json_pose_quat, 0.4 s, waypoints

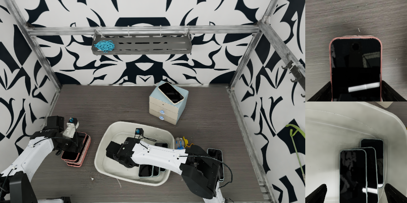R 234 -10 107, 46 -25 -85, -11 -97 22, 89. L 292 332 84, 34 -2 -94, -14 -99 -3, 74. Camera -95 -42 910, 62 -1 -78, -1 -100 0
{"right": {"position": [0.234, -0.010, 0.107], "rotation": [0.122, 0.962, -0.025, 0.241], "gripper": 0.089}, "left": {"position": [0.292, 0.332, 0.084], "rotation": [0.002, -0.983, 0.070, -0.171], "gripper": 0.074}}

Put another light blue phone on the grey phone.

{"right": {"position": [0.232, -0.009, 0.090], "rotation": [0.162, 0.954, -0.021, 0.249], "gripper": 0.091}, "left": {"position": [0.308, 0.330, 0.083], "rotation": [-0.011, -0.974, 0.082, -0.211], "gripper": 0.033}}
